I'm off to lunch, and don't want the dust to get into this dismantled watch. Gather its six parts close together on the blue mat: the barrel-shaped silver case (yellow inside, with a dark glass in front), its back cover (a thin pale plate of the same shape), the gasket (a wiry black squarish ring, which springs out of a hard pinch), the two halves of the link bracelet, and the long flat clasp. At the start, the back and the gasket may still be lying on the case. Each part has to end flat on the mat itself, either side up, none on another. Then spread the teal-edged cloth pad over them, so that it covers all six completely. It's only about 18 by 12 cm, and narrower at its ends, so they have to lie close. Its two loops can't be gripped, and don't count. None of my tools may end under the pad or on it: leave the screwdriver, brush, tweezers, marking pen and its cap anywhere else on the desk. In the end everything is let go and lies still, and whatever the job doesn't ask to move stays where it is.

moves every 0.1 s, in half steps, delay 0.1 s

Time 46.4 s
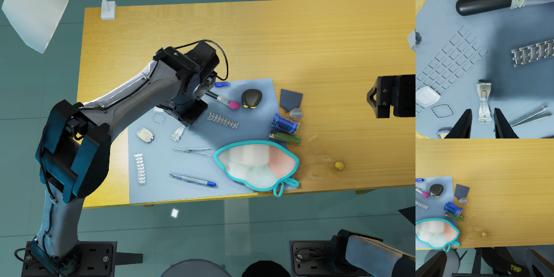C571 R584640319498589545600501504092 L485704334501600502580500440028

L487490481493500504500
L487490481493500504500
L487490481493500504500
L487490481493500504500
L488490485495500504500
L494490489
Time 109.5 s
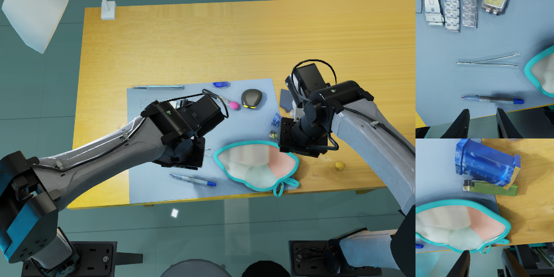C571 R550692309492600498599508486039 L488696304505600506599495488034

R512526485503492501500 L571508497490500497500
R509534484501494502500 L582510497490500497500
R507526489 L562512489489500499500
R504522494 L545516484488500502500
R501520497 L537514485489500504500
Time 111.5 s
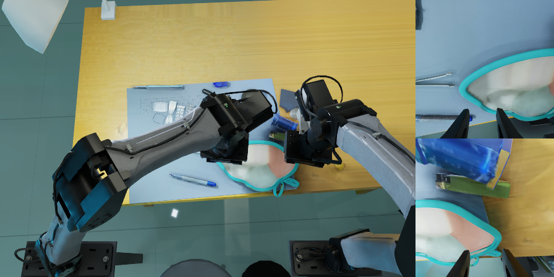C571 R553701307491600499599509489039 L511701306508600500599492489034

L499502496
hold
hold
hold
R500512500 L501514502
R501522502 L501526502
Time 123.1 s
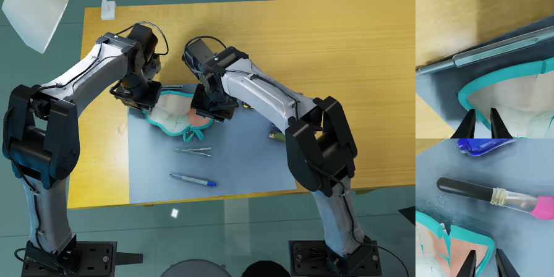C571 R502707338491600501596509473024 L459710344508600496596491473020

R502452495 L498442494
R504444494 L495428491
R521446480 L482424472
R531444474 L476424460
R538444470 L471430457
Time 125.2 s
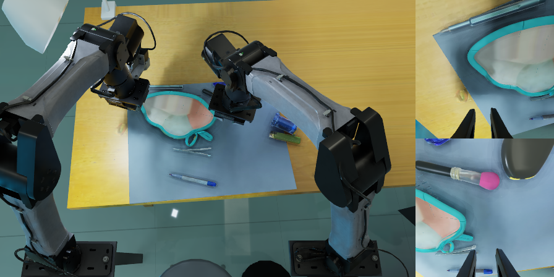C571 R513695330493600499596507472024 L455694337508600497596491473020

R501482497
R501496497
R501504497
R499506498
hold
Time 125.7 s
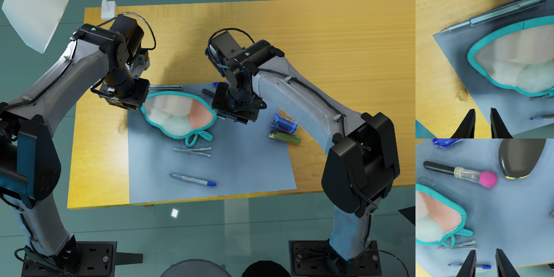C571 R514692330491600501596509473024 L455694337508600497596491473020

hold
hold
hold
hold
hold
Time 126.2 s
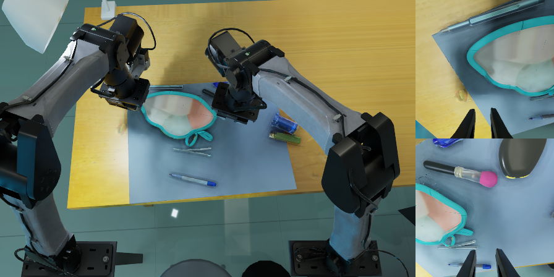C571 R514692330491600501596509473024 L455694337508600497596491473020

hold
hold
hold
hold
hold
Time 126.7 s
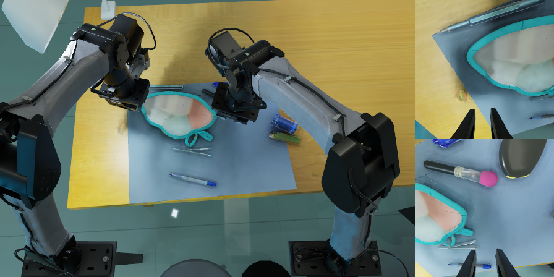C571 R514692330491600501596509473024 L455694337508600497596491473020

hold
hold
hold
hold
hold
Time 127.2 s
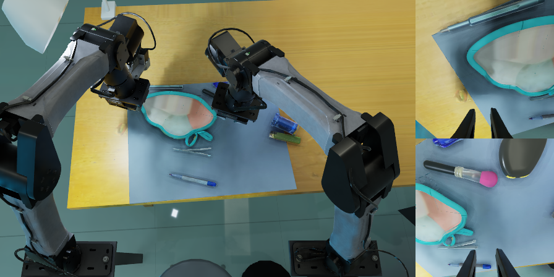C571 R514692330491600501596509473024 L455694337508600497596491473020

done
